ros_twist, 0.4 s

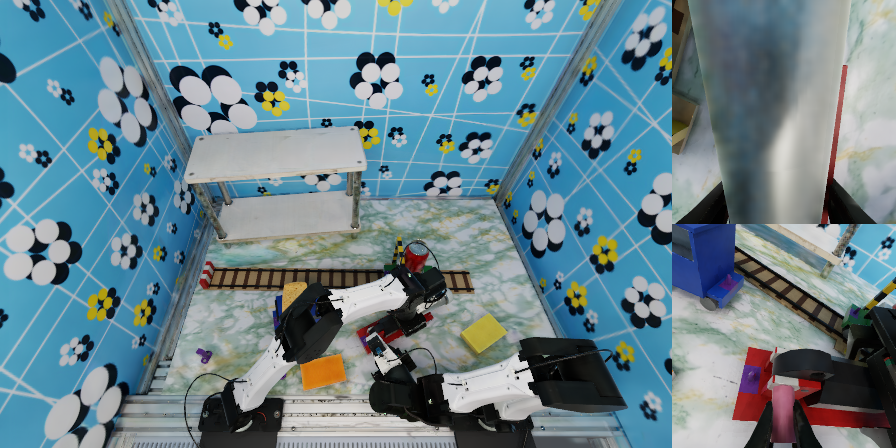R 148 -47 69, 85 29 -43, 45 -84 32, 15. L 228 -126 38, 8 -15 -99, -89 -46 -1, 68. Camera -115 62 894, 64 1 -77, 0 -100 -1

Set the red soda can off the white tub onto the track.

right_twist: {linear: {x: 0.000, y: -0.001, z: -0.001}, angular: {x: 0.00, y: 0.00, z: -0.01}}
right_gripper: {position: 0.036}
left_twist: {linear: {x: -0.002, y: -0.001, z: 0.000}, angular: {x: 0.00, y: 0.00, z: 0.00}}
left_gripper: {position: 0.056}
